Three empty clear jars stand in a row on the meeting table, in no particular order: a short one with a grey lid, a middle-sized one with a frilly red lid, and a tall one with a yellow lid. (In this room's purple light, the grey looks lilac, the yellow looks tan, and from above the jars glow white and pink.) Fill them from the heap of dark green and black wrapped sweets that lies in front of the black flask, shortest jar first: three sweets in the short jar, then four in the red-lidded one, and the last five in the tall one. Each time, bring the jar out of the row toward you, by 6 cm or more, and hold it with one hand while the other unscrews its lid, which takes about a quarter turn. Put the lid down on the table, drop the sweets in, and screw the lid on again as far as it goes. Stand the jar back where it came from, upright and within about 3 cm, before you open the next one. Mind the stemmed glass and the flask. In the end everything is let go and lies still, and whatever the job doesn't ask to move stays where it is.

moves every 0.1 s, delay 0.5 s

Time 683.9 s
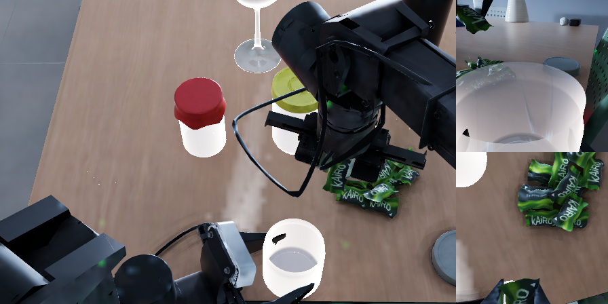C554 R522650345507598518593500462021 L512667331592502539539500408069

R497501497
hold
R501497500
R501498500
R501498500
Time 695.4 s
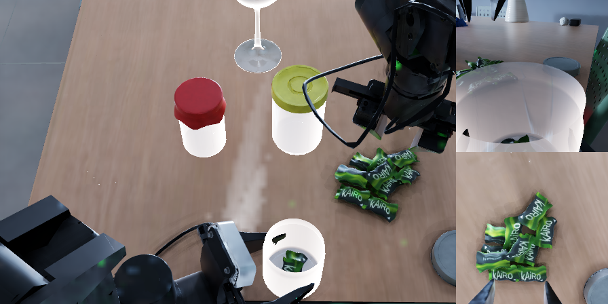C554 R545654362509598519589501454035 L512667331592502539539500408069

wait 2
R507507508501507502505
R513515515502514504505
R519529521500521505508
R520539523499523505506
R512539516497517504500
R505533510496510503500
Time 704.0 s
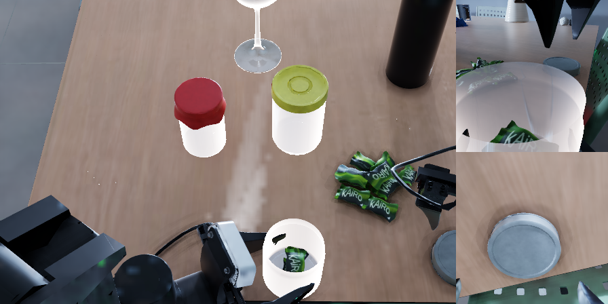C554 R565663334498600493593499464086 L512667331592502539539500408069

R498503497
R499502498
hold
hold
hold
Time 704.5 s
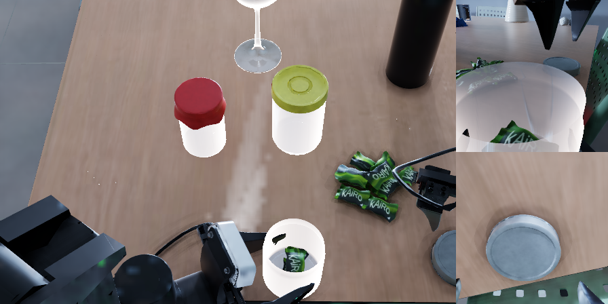C554 R564664333497600493593500464086 L512667331592502539539500408069

R501507499495500502500
R501514499491500503500
R501521500491500503500
R501522500494500502500
R500518501
R499514502
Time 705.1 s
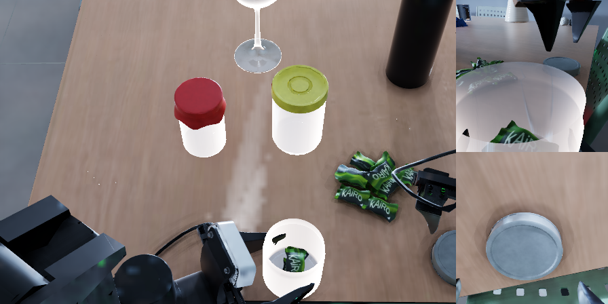C554 R564666333496599489594500465086 L512667331592502539539500408069

R500509503
R500507502
R500503502
hold
R500500501501500500460
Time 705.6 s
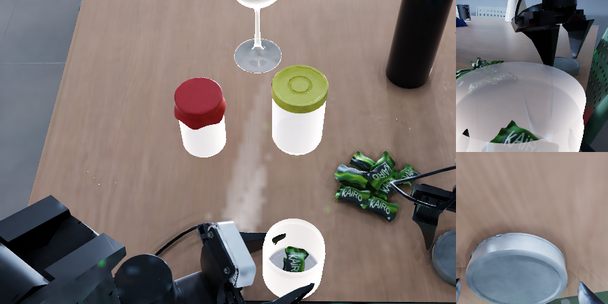C554 R565675332494598481593499465086 L512667331592502539539500408069

R500500501501500500460
R500500501501500500460
R501500501500500500460
R501500501500500500460
hold
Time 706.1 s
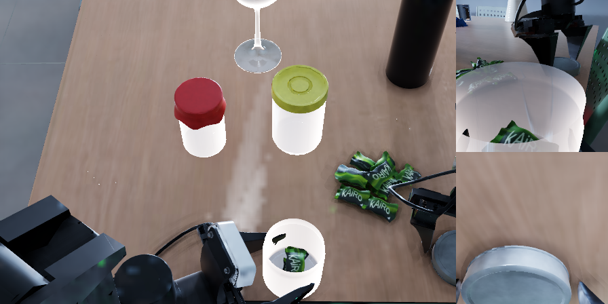C554 R564676333493598481593500464074 L512667331592502539539500408069

hold
L500502500
hold
L500502500
L500502499
L500502499
hold
R497486499 L500502500
R494473499
R479459496 L500502499
R465452493 L500502499
R448454489
R440458488
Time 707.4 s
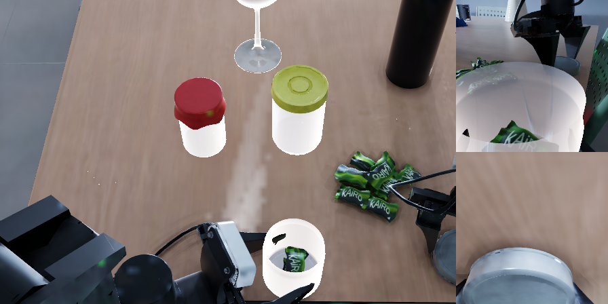C554 R564674333493598481594500465073 L512667331592502539539500408069

R431470487
R428482487498503501490
R432495487497503500490
R437499490498503500490 L500502500
R454508493498503500490 L500502500
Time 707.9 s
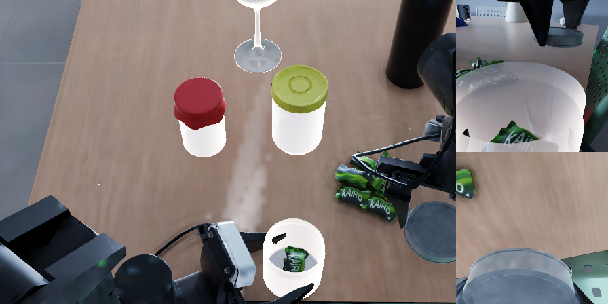C554 R543654333494598484594501467073 L512667331592502539539500408069

R468515494498503500490
R485518497 L500502499
R493518501 L500502499
R497513500 L500502499
R500509499
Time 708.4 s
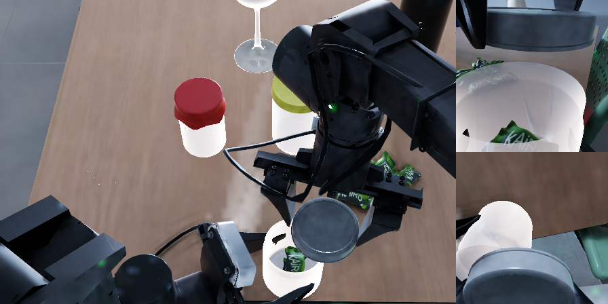C554 R514653329493598482594501467073 L512667331592502539539500408069

R500504499
hold
hold
hold
hold
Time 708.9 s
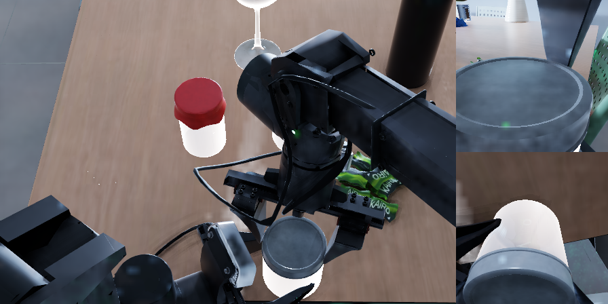C554 R511660330492598481594501465073 L512667331592502539539500408069

hold
hold
hold
R500501499500510499490
R500501499499520500490
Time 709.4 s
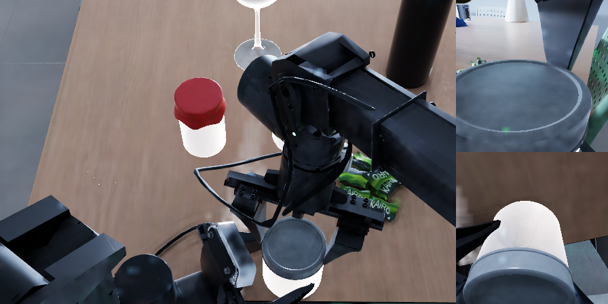C554 R511660330492598482594501465073 L512667331592502539539500408069

R500501499499534500490
R500501499498544501490
R500501500498551501490 L500502500
R500501500497555501490
R500501500497554501490 L499502500
R500501500498552501490 L499502501
R500501500498543500490 L499502501
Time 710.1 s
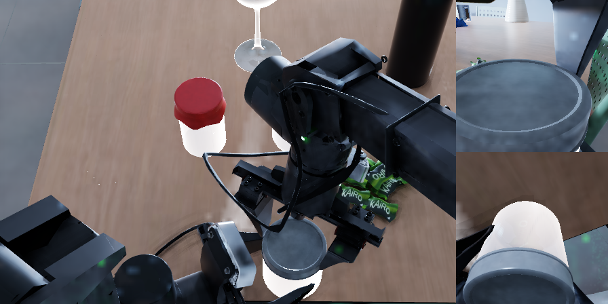C554 R511660329484598488570503429073 L513667331592502538538501408069

R500500500498536500490 L499502501
R500500500498527500490 L499502500
R500501499499522500490 L499502500
R500500499499518501490 L499502501
R500500499499517501490 L499502501
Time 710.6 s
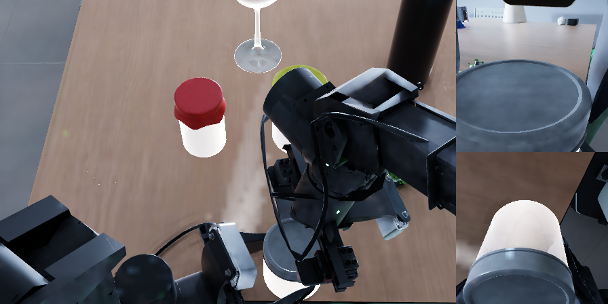C554 R511660329478598501504502400073 L513667330593502537537502407069

R500500500499516500490 L500502501
R500500500499516500490 L500502501
R500500500499516501490 L499502502
R500500500500500500490 L499502503
R500500500500500500490 L498502505499495501490
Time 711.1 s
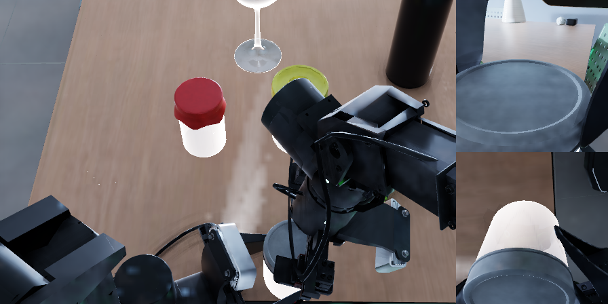C554 R511660329479598507475501403073 L513667330593502537537502407069

L498502506499495501490
L498502506499497501490
L498502506499497501490
L498502505499497501490
R500500501500501500514 L498503504499497501490
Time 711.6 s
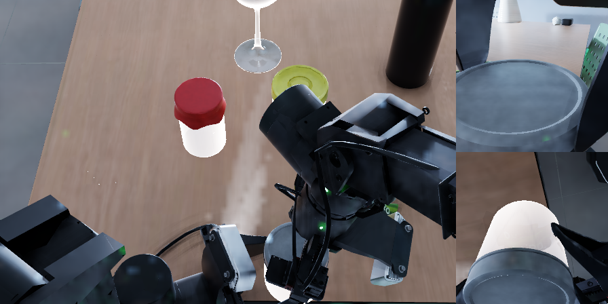C554 R511660329480598508469501405073 L513667329593502536536501407069

R500500501500501500514 L498503504499497501490
R500500501500501500513 L498502505499497500490
L499502504
L498502504
L498503503
L498503503
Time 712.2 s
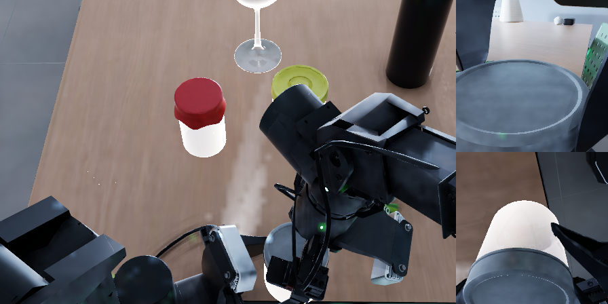C554 R511660329480598508467501405085 L513667329593502536536501407069

R500485499500499498500 L499502504
R501470499499499496500 L499502504
R505462497497498492500 L494496507499496501490
R509465495495497489500 L490489510499494501490
R509477493495497489500 L473487525500485500490
R508485492496498492500 L459486538502478499490
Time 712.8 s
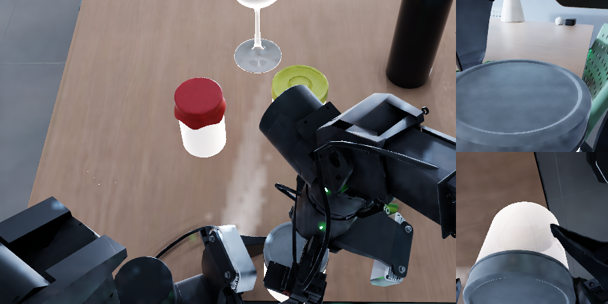C554 R511659329481598508468501405086 L513667329593502537537500407069

R506494494497499495500 L448485548503472498490
R504498497498499497500 L445485550504470497490
R503500498 L445484550505471496490
R502500498 L444484550505472496490
R502500498 L443483550506474497490
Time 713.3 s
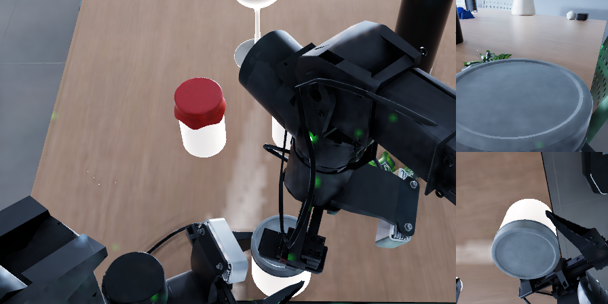C554 R512644329491600504471501404086 L502667338584508553553499415069

R502500499 L443482549506475497490
L443482549506477497490
L443482548506478498490
L447482545506481498490
L453481541507484498490
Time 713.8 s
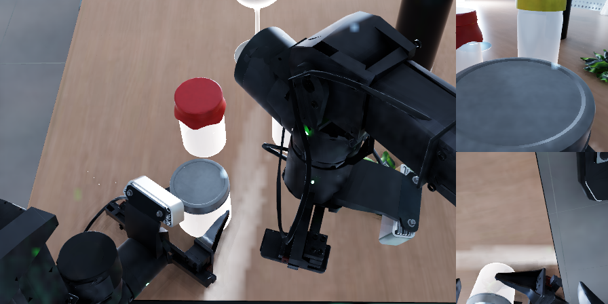C554 R512643329493600503472500404086 L479668358556509582583499444069

L465483532507488499490
L474484524507491499490
L483486516507494499490
L487489513507496499490
L492493509506497499490
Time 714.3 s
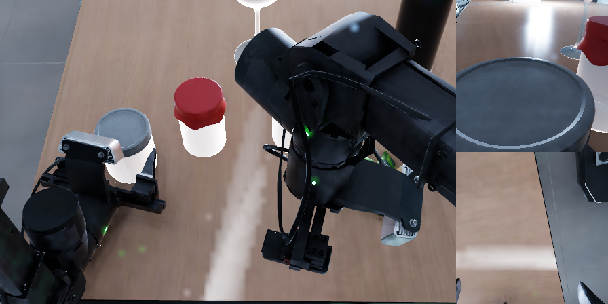C554 R512644328493600502472500404086 L452668380523510597597499477069

L495497505505498499490
L497499502504499499490
L498501502
L498501501
L498501501
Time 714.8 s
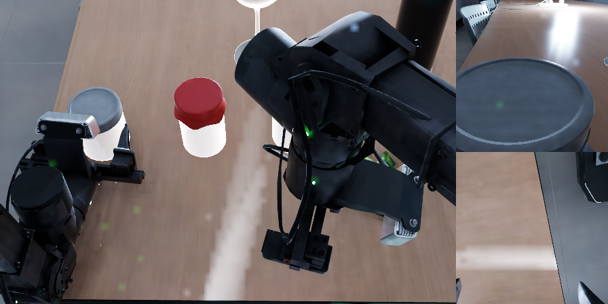C554 R512643328493600502472500404086 L446668386516506599599499484069

L498501501
L498501501
L498501500
L498501500
L498501501
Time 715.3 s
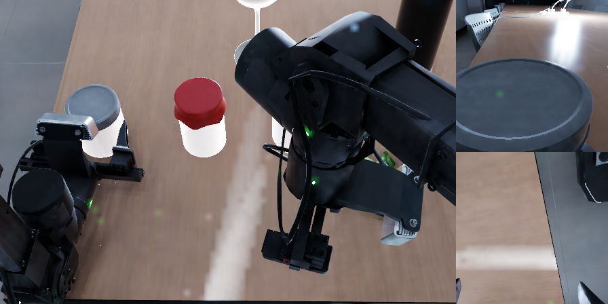C554 R512643328493600502472500404086 L446667387516503599599499484069

L498501500
L498501500500500500518
L498501500500500500518
L498500501500500500516
L499491502504500499500
L501492502504500499500
L501492501503500500500
L501492501
L499492486502501500500
